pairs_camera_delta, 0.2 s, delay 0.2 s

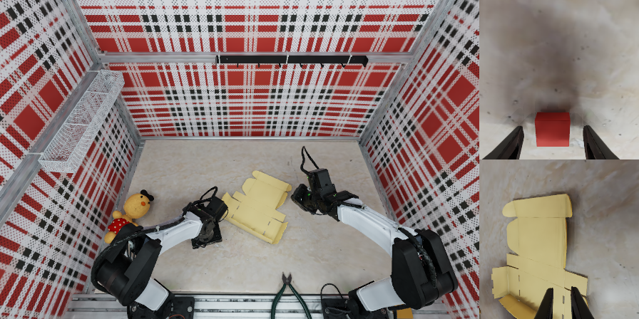R 213 148 904, -31 11 94, 76 63 18, 18. L -122 303 895, -3 51 86, 97 -20 16, 60. Camera 911, 0 -62 -78

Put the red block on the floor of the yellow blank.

R: position x=+0 y=+0 z=+0 grip=-1 | L: position x=-2 y=+3 z=+3 rotation rx=-0.8 ry=-0.7 rz=+0.1 grip=+1
